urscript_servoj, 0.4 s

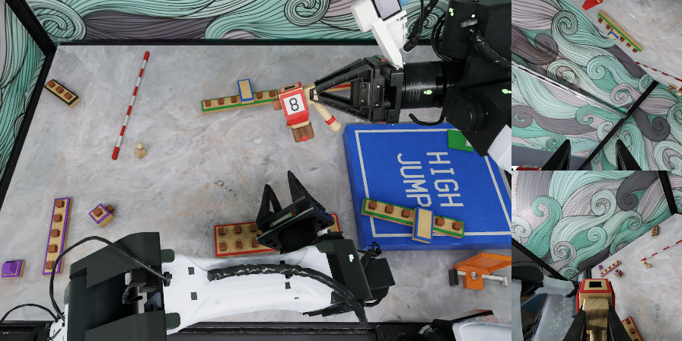R joints 13 83 71 -16 -76 11, 297 -74 352, 1 99 -11, 80 -8 -60, 21. L joints -78 122 93 -78 -82 38, 235 -32 194, 96 22 -15, -27 77 -57, 43. Camera -3 7 717, 45 0 -89, 0 -100 0
servoj([0.2197, 1.4550, 1.2376, -0.2750, -1.3251, 0.1852]) # right
rq_move(199) # right
servoj([-1.3608, 2.1281, 1.6252, -1.3581, -1.4225, 0.6647]) # left
rq_move(139) # left

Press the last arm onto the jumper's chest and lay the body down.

servoj([0.0656, 1.4506, 1.3100, -0.3606, -1.3254, 0.1733]) # right
rq_move(233) # right
servoj([-1.2885, 2.1083, 1.5763, -1.2839, -1.3594, 0.4862]) # left
rq_move(141) # left
